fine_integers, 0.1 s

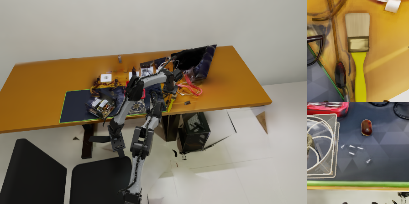R 290 300 77, 11 77 -63, 98 -18 -5, 24. L 469 385 112, 23 20 -95, 75 -65 5, 49. Camera 24 -494 1152, 21 62 -76, 94 -33 0
29024,29960,7688,-18701,-15194,-8399,2353,46857,38452,11165,-27476,-12666,-4548,4936

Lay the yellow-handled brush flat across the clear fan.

29470,27225,13172,-16757,-14942,-9657,2408,47153,38266,9599,-27262,-12942,-3818,4992
